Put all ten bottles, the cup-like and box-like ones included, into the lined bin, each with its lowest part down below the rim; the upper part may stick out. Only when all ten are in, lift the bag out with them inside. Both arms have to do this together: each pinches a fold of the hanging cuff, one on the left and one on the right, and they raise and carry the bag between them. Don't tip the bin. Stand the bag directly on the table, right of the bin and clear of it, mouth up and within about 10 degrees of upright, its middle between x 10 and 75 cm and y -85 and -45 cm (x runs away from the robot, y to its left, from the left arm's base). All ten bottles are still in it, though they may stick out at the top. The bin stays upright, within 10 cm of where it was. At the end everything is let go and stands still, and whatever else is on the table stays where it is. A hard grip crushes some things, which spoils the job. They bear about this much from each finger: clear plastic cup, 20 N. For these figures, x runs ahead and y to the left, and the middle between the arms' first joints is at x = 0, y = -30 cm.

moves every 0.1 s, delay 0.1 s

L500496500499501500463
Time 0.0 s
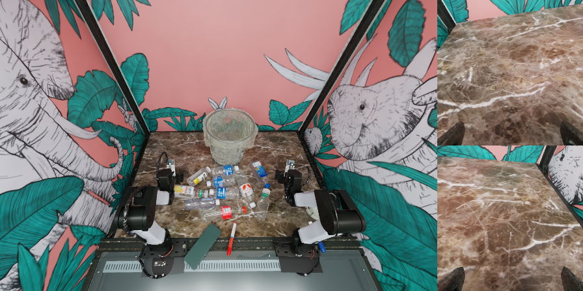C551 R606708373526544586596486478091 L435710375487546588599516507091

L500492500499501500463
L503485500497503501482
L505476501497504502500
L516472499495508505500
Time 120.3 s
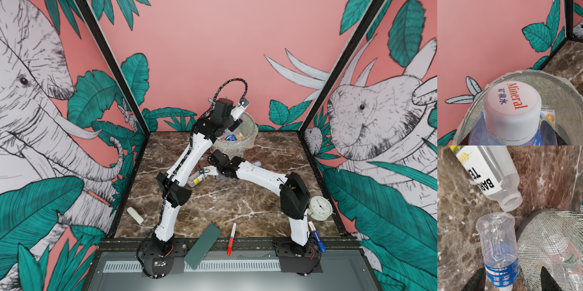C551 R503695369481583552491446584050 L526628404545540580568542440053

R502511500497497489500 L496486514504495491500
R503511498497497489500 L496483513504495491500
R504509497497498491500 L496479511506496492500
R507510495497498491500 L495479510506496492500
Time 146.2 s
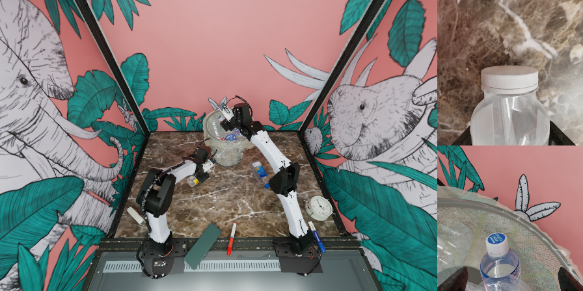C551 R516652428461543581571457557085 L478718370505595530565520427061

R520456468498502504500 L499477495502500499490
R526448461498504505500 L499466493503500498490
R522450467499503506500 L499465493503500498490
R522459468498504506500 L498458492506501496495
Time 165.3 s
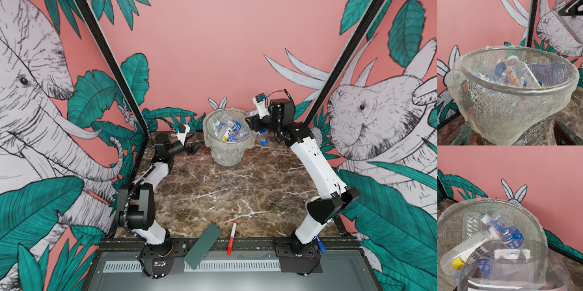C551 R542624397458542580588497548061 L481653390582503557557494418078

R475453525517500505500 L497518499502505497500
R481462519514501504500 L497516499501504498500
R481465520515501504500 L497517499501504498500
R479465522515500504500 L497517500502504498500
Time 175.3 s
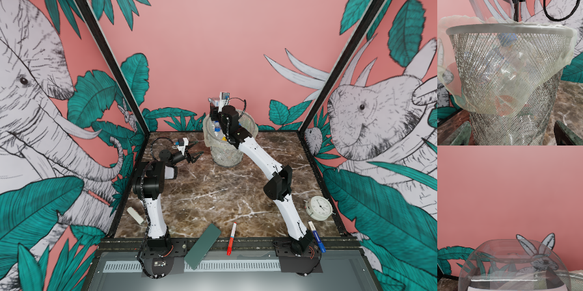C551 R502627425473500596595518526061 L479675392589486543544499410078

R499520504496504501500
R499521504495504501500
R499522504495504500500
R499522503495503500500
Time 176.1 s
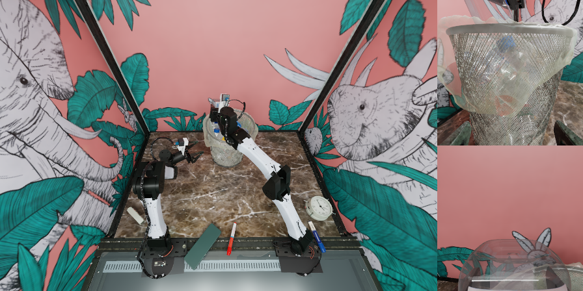C551 R503630426478502598596520521061 L479675392589486543544499410078

R500527504493504499500
R499527504493503499500
R500526504494504499500
R501523503494504499500
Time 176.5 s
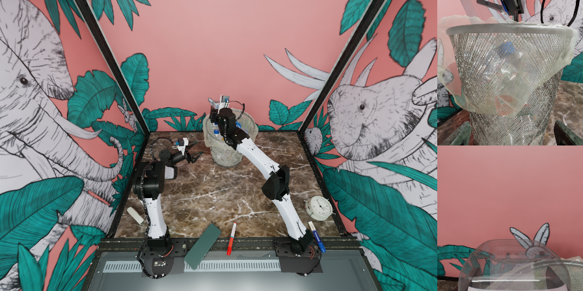C551 R503634426480505598596521519061 L479675392589486543544499410078

R501521503495504499500
R501522503495504499500
R501523503494504499500
R501524503494504499500
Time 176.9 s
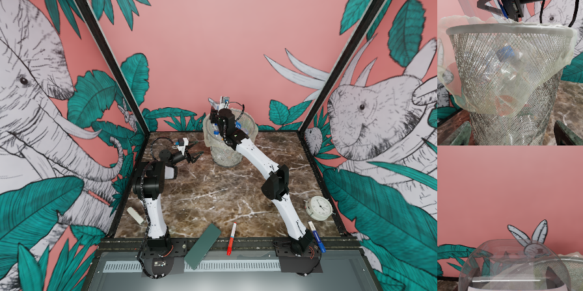C551 R504635427482506598596522516061 L479675392589486543544499410078

R500526504494504499500
R500528504493504498500
R500529504493504498500
R499528504493503498500
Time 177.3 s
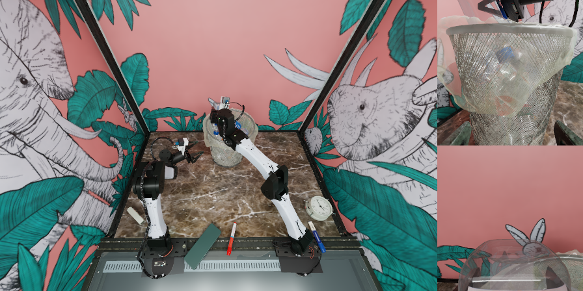C551 R504635427484507598596523514061 L479675392589486543544499410078

R500500500500500500500
hold
hold
hold
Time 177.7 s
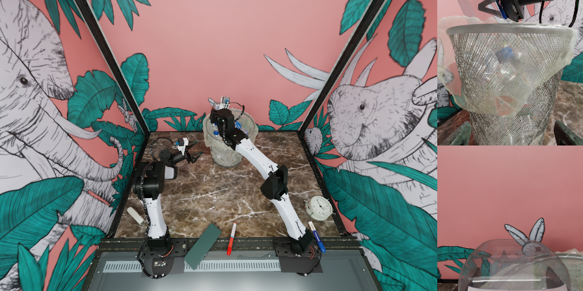C551 R504636427485507599596523513061 L479675392589486543544499410078

R501501500500501500522
R501501500500501500522
R501501500500501500514
hold
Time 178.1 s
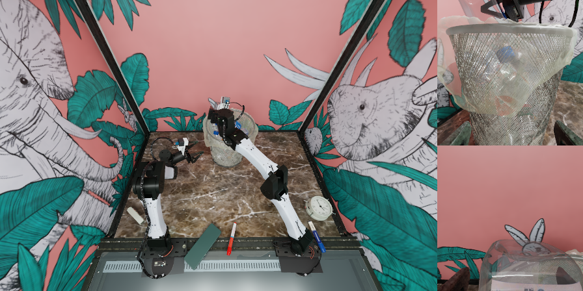C551 R504635427485506599596523513081 L479675392589486543544499410078

R500502500
R500502500
R500503500
R500503500
R501499495499500499500
R501496490
R505490480498497498500
R510476469499494497500
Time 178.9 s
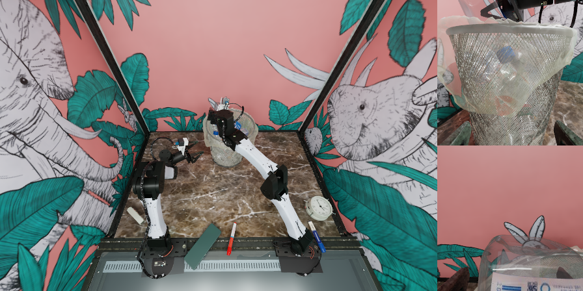C551 R504640427484510598597521513082 L479675392589486543544499410078

R520461461500491497500
R527451459502488498500
R527456464502488498500
R529469468500487497500
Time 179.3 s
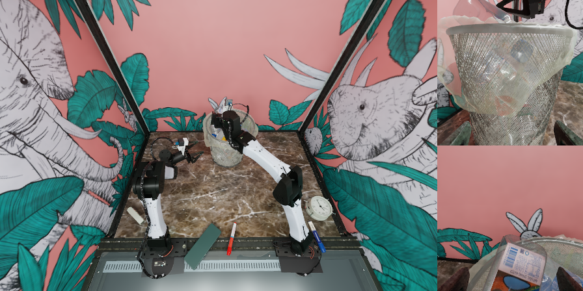C551 R510631414475513596596518523082 L479675392589486543544499410078

R532484472498487495500
R533495470496485492500
R522496477497488494500
R522498474497487494500
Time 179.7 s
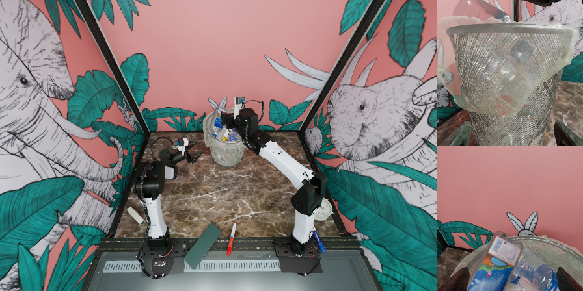C551 R521626408465516592594514533082 L479675392589486543544499410078

R525504472496486493500
R531512467494484492500
R524506475496488494500
R523507474497487495500
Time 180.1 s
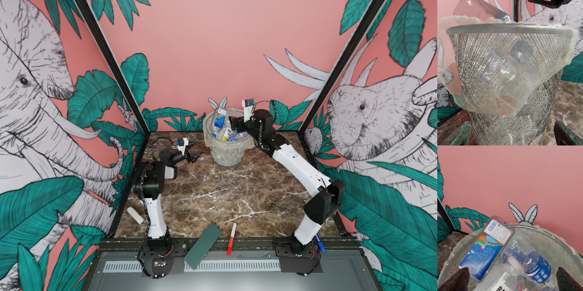C551 R531627402456521587590510542082 L479675392589486543544499410078

R522515473496486494500
R526525469494483493500
R521517476496487495500
R520517475497487495500
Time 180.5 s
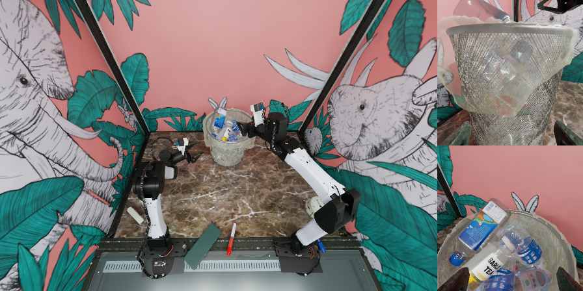C551 R538631396449526582586508551082 L479675392589486543544499410078

R519522473496485495500
R523529470495484494500
R519522477496488496500
R515525477496487496500
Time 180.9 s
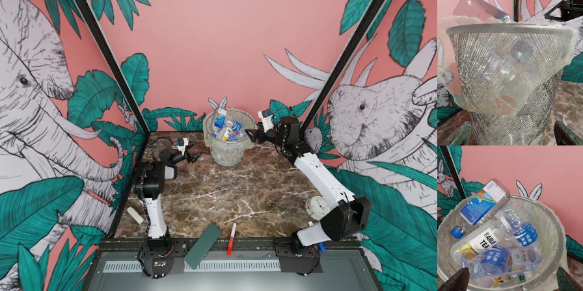C551 R546637391442530576580505560082 L479675392589486543544499410078

R514530477496485496500
R518538476495484495500
R519542482495484494500
R513544485495484495500
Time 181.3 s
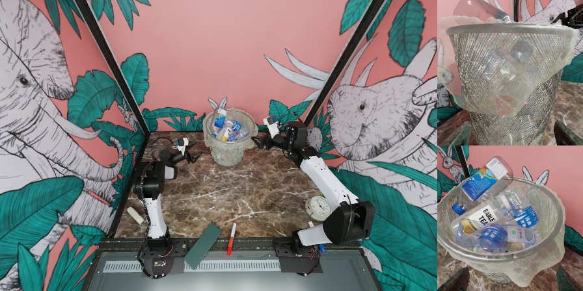C551 R553645388436534568574504568082 L479675392589486543544499410078

R508545487496484495500
R505552492494485495500
R504554496494486496500
R503549497494488497500
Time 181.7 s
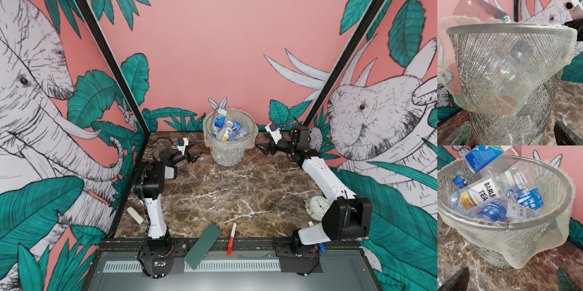C551 R557656387430538560565500576082 L479675392589486543544499410078

R501536495495490498500
R500528495496492499500
R500524495496493499500
R501526496495494499500
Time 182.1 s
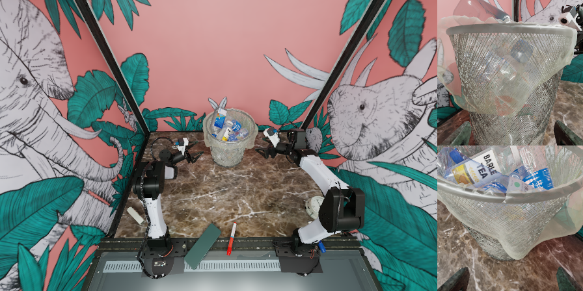C551 R558665388427542554559499581082 L479675392589486543544499410078

R501526496495495500500
R501523495495495500500
R500518494495496501500
R500519494495496501500
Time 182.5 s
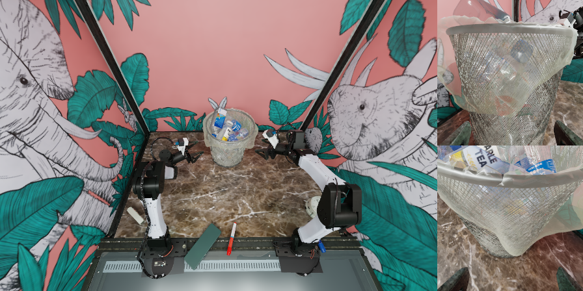C551 R559669389426543552556497583082 L479675392589486543544499410078

R500519494494496501500
R500521495494496501500
R500520494494497501500
R500516493494497501500
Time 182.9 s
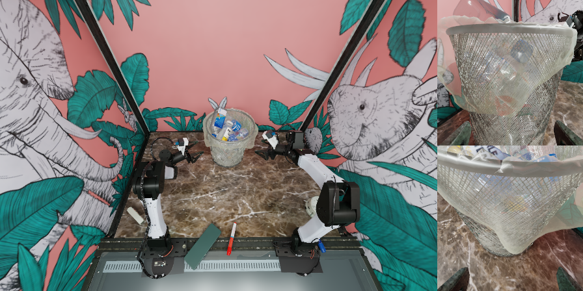C551 R559672389426544550555497583082 L479675392589486543544499410078

R500513493494497502500
R500513492494498502500
R500513493494498502500
R499512492494498502500
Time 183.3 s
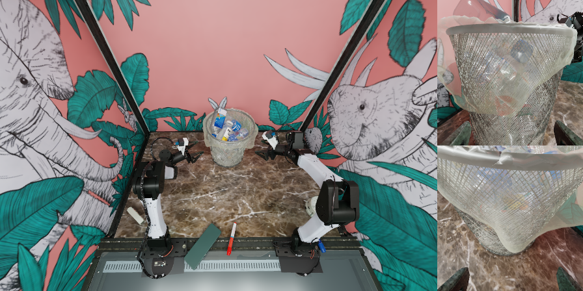C551 R559672390426544550554496584082 L479675392589486543544499410078

R499512492494498502500
R499512492494498502500
R499512492494498502500
R499512492494498502500
R500512493494498501500
R500510494494499501500
R500507495496500501500
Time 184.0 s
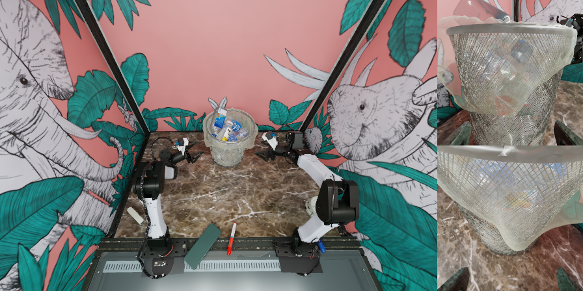C551 R559674389424544548553499585082 L479675392589486543544499410078

R500504496497500500500
R500503497
R500501498
R500501498
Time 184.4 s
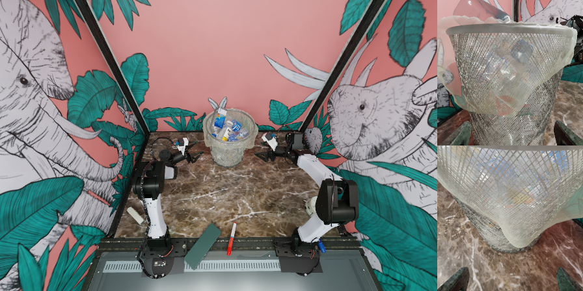C551 R559675388424545547553500585082 L479675392589486543544499410078

R500501498
R500501498
hold
hold
hold
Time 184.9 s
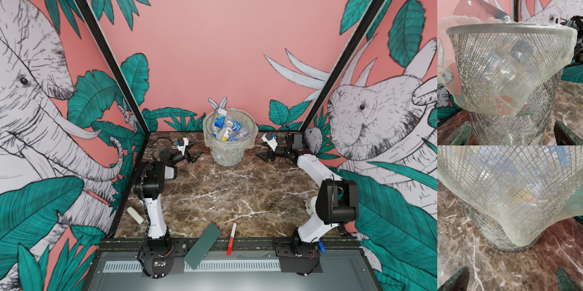C551 R559675388424546547553502585082 L479675392589486543544499410079

hold
hold
R500498501
R492498507501499501495 L508499503501499499495
R486498512502499502495 L514499506501499498495
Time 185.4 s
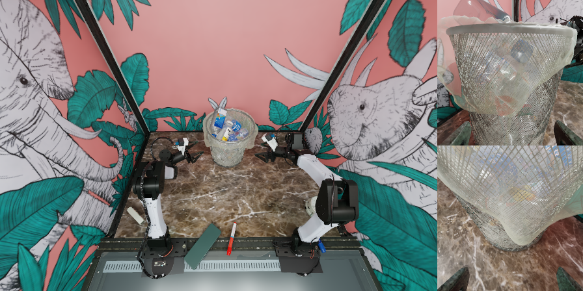C551 R559676387424546546553502585081 L479675392589486543544499410078

R483497516502499502490 L518498509501498498490
R485497513502499502490 L515499508501498498490
R488494512503500502490 L512500508500498498490
R490494512503500502490 L509501508500497499490
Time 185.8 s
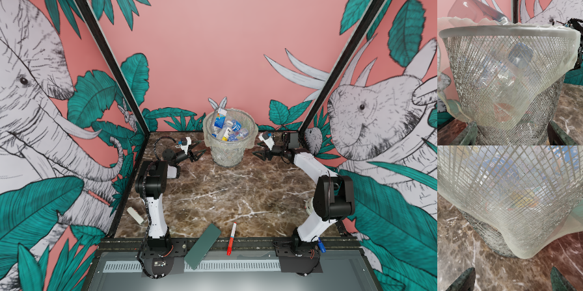C551 R555677390423545545551503586069 L483674393589484543544499410064

R490494513503500502490 L510501508500497499490
R489495512502500502490 L511500507500498499490
R490495511502500502490 L511501507500498499490
R492495509502501501490 L507503507499498499490
